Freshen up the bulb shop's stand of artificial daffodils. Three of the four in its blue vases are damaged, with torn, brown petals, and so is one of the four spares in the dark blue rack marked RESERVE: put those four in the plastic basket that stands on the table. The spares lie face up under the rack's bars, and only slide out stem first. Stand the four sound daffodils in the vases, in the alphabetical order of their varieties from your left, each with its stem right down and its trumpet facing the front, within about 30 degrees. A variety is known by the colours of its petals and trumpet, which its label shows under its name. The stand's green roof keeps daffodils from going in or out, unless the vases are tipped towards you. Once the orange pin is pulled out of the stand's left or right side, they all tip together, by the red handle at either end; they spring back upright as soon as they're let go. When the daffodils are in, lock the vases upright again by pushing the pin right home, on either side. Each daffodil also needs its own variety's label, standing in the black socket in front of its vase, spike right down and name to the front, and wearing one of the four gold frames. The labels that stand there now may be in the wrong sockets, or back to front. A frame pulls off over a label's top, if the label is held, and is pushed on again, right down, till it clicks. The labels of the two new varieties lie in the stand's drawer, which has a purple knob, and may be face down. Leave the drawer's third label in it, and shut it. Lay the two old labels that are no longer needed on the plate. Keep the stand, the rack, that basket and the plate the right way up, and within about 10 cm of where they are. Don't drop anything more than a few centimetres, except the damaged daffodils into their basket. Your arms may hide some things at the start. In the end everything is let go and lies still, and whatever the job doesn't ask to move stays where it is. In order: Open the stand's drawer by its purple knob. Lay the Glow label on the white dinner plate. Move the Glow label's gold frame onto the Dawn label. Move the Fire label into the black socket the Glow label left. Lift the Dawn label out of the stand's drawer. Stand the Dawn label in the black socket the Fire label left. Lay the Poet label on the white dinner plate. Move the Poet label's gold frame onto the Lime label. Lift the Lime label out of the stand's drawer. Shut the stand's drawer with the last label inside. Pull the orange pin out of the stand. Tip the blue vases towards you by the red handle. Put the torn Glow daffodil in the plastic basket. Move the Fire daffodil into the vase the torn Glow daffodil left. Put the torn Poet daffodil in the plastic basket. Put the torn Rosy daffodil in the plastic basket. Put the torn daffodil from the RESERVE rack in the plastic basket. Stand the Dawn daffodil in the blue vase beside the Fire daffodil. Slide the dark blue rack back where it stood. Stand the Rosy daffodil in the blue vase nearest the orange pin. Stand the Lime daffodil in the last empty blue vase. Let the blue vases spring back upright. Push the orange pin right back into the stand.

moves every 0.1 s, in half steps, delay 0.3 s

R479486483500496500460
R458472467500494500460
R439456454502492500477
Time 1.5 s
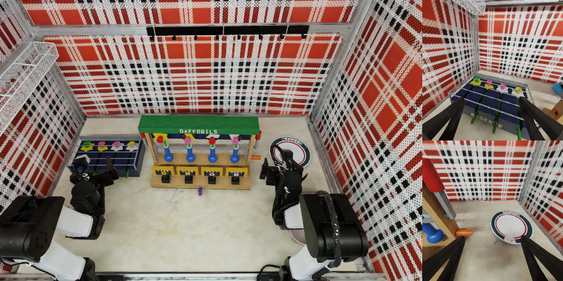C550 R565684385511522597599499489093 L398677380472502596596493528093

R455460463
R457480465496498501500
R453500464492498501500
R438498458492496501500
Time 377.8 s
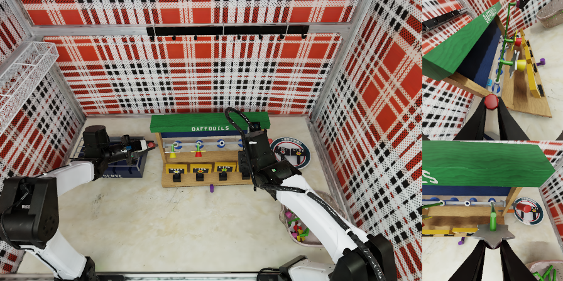C550 R536662376502565576600496501023 L450669393585526546523560424019

hold
R500506502
R501512504502498502490
R501514504
R501520506
R499522506504498501490
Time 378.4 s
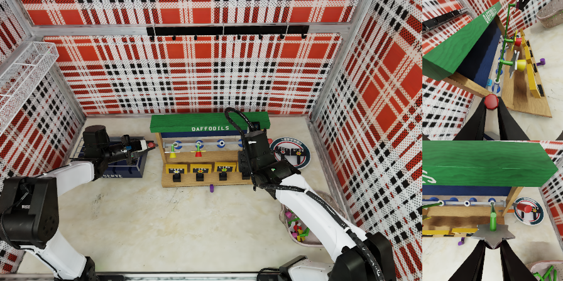C550 R536662377502565576600496501023 L450669393585526546524560424019

R499522508
R499522508
R500522510
R500522510
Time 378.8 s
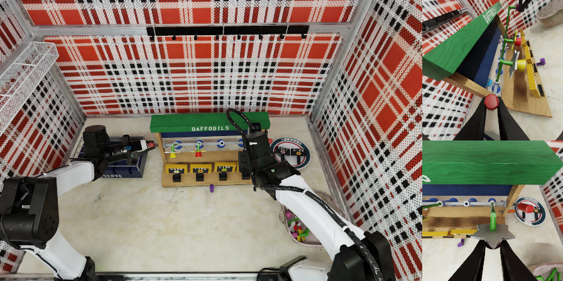C550 R536664378501564577600497501023 L450669393585526546524560424019

R500522512
R500522512
R500522512
R500522510
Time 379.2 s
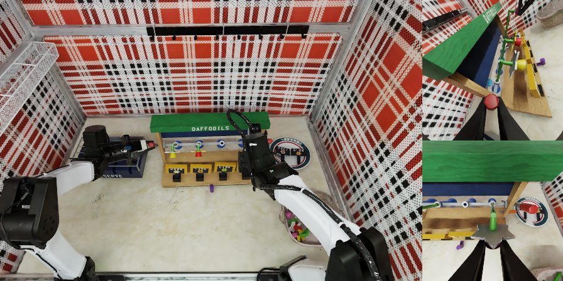C550 R536667379501564577600498501023 L450669393585526546524560424019

R500522510
R500522510
R500522510
R500522510
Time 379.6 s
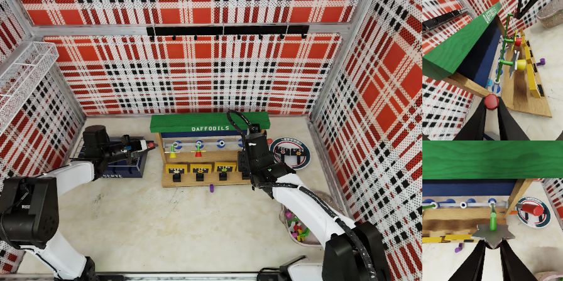C550 R536669381501564577600498500023 L450669393585526546524560424019

R500522510
R499518508
R501512504
R500508500
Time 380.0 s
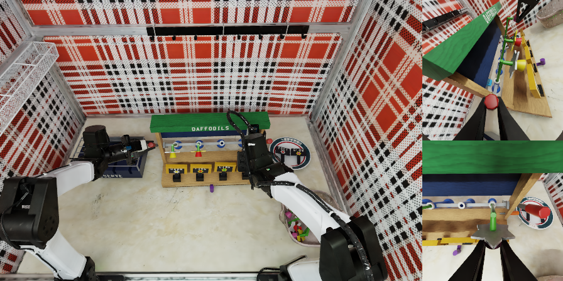C550 R536671383501564577600498500023 L450669393585526546524560424019

R500508498
R500508498
R500508498
R500506498
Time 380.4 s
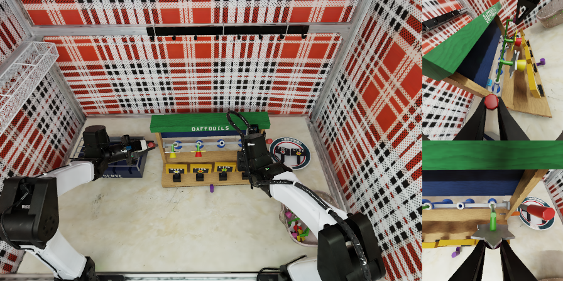C550 R536672384501564577600498500023 L450669393585526546524560424019

hold
hold
hold
hold
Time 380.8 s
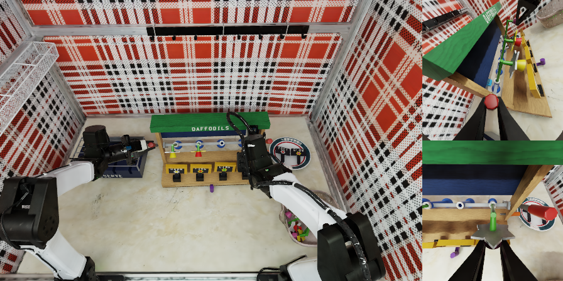C550 R536673384501563578600497501023 L450669393585526546524560424019

hold
R500500498500498500518
R500500498500498500518
R500500498500500500515
R500494500
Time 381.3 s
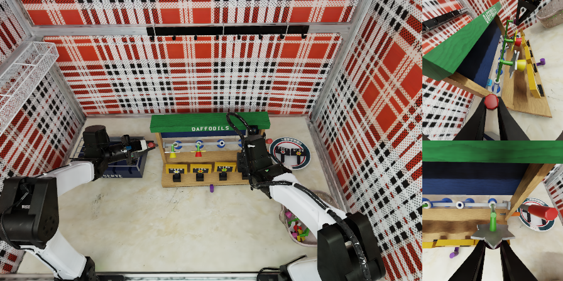C550 R536673384501563578600497502024 L450669393585526546524560424019

R500494500
R500494500
R498492486
R495490472500498502500
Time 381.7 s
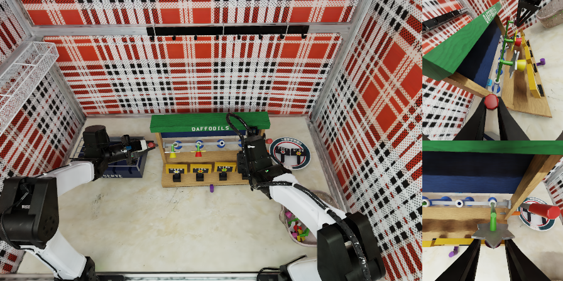C550 R536674383500564577600497502040 L450669393585526546524560424019

R499496447
R497506436
R500514439
R504514463
R505512483498506498500
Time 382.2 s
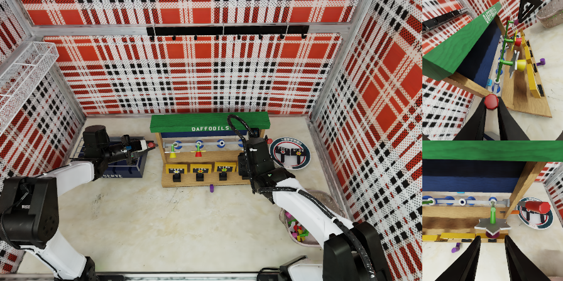C550 R536672377498562578600498504040 L450669393585526546524560424019

R503510493498506498500
R501508496
R502506498
R502508498
